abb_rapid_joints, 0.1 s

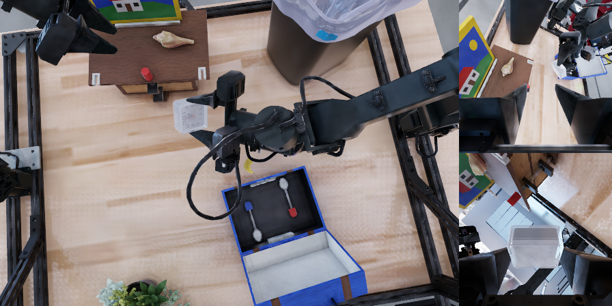R joints 4 104 53 32 29 -34, 51 37 172, 43 86 -28, -74 15 -66, 59. L joints 47 91 87 -67 39 27, 174 151 259, -24 -64 -73, -92 -9 38, 47. Camera -121 -3 697, 17 -3 -98, -15 -99 0
T_ROB_R: MoveAbsJ [3.7,103.8,53.3,31.6,29.1,-33.7], vmax, fine, tool0;
T_ROB_R: g_MoveTo 58.6;
T_ROB_L: MoveAbsJ [47.3,91.0,87.2,-67.1,39.4,27.1], vmax, fine, tool0;
T_ROB_L: g_MoveTo 47.3;

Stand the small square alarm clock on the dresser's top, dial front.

T_ROB_R: MoveAbsJ [4.2,112.4,60.2,40.0,43.1,-30.0], vmax, fine, tool0;
T_ROB_R: g_MoveTo 47.8;
T_ROB_L: MoveAbsJ [47.3,91.0,87.3,-67.1,39.4,27.1], vmax, fine, tool0;
T_ROB_L: g_MoveTo 48.4;
